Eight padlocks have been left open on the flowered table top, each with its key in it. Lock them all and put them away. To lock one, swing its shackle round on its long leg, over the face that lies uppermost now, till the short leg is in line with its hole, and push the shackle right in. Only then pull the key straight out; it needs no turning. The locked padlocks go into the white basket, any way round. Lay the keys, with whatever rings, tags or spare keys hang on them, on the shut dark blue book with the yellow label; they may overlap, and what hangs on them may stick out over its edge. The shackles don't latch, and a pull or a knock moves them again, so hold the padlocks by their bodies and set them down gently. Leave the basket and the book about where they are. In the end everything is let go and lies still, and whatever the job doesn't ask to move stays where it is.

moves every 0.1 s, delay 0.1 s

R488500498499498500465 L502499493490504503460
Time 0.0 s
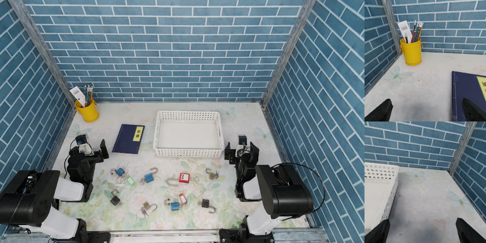C550 R568688377513519597598485490093 L401685375481517597598501519092

R476499497497497501465 L504497485479508505460
R454498493494494502482 L507493477464515506460
R440495491493492503500 L508498473452521505467
R431496490489491504500 L511520465439527499477
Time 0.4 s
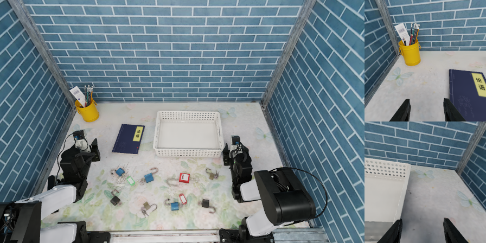C550 R554687375503523597599485501058 L402673373487527595599507512028

R430498491486492503500 L515537454428532493493
R429501490483492502500 L518534444429535482500
R429503488480491501500 L522523439432536471500
R430506487478490500500 L527514434440533459500
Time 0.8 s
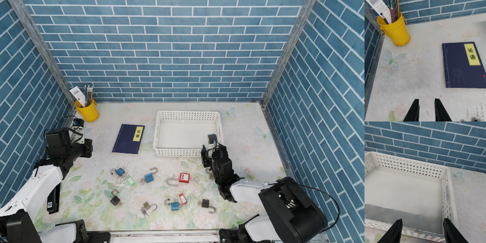C550 R530685372487533594598488517058 L401677370503566575600505492021

R430505486478489499500 L533508430447530450500
R428508485477488497500 L536501432460522450500
R427510483476487495500 L538492438472515453500
R426509482477486494500 L535486454484509467500
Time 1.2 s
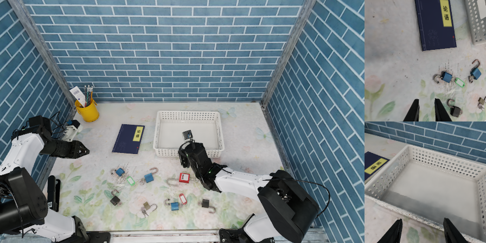C550 R501684369472551581593493536058 L403682355549582530587456480021

R424506481477485493500 L526482474493506478500
R423505480477484492500 L518483488498504487500
R423504479477484491500 L511486494499502491500
R424504478478484490500 L508489496499501493500
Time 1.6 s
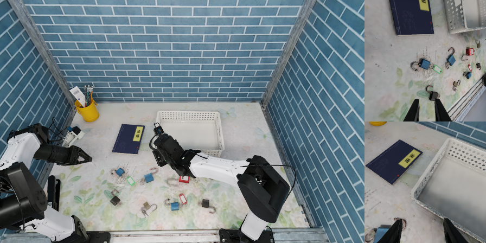C550 R474682366463567564585496553058 L408680350561576524579443479021

R426506476479484488500 L507491496499501494500
R428507474480485487500 L506493496499501495500
R430509473481486486500 L503496497499500497500
R441517474483488486500 L501498498
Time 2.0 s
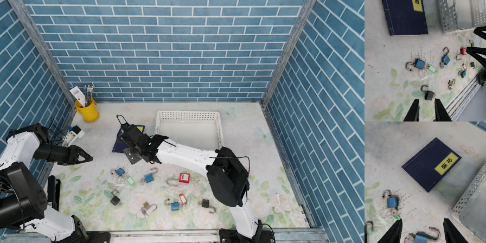C550 R445680363459578547575499566058 L409678349564573523576439478021

R454526475485489485500
R478544478488491487500
R494556481491492490500
R507556484491493488500
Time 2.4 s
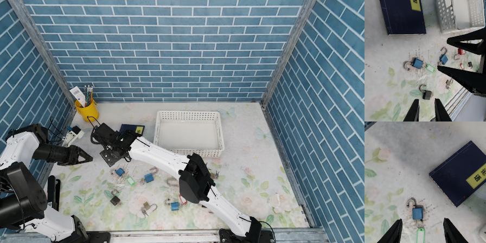C550 R431690358463586535568500573058 L410678349565573522576439479021

R501541491493494490500
R494516498497495496500
R497508498498497498500
R503505495498498497500
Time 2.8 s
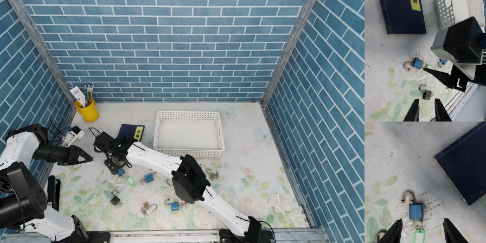C550 R431699357467590530566499575058 L410678349565573522576439479021

R502503496498498498500
R502503497498498498500
R501503497
R500502498
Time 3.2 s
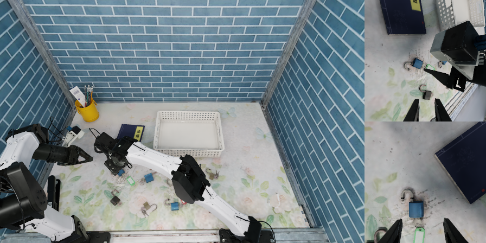C550 R432699356468590529565499576058 L410678349565573522576439479021

R500503499
R500503500
R500503500
hold
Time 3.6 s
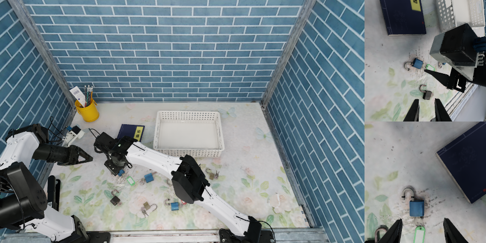C550 R432700356469591528564499577058 L409678349565573523576439479021

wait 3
R498510498
R496521495
R495532493
R494535492
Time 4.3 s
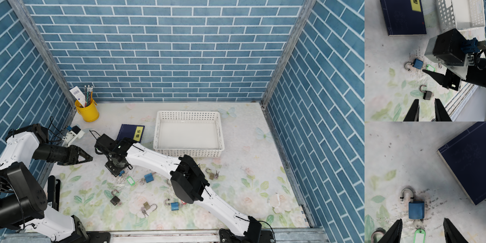C550 R432704356470592527564499577058 L409678349565573523576439478021

R492526494501501503500
R491519496502501504500
R491510498502501504500
R493504499502501503500
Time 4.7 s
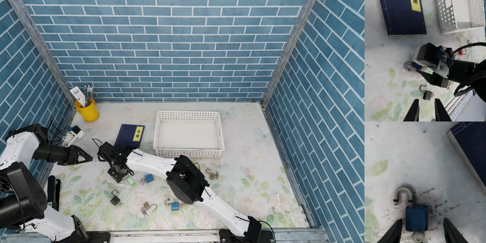C550 R432714354471592526564498577058 L409678349565573523576439478021

R494500498501501503500
R496501497
R497502497
R498502496
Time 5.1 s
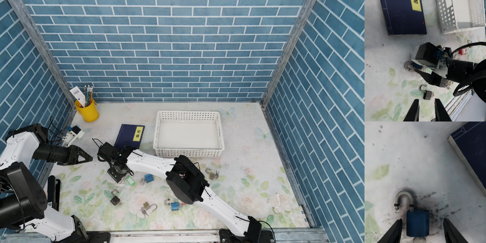C550 R431714355469591527564499577058 L409678349565573523576439479021

R498502496
R499501497
R499498499
hold
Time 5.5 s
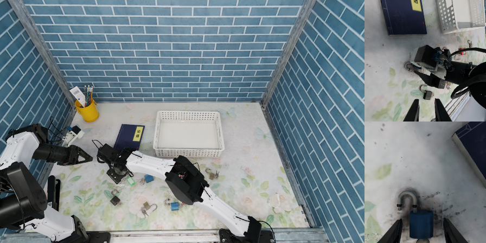C550 R431714353468591527564499577058 L409678349565573523576439479021

hold
hold
hold
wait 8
R501499500500500500460
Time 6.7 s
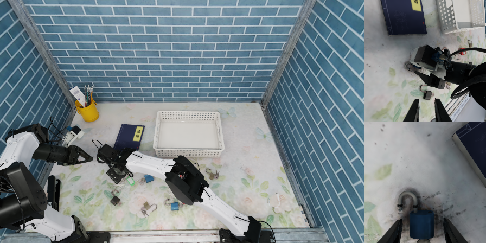C550 R431714353468591527564500577058 L409678349565573523576439479021

R501499500500500500460
R501499500500500499460
R501499501500500499471
R501499500500500499471
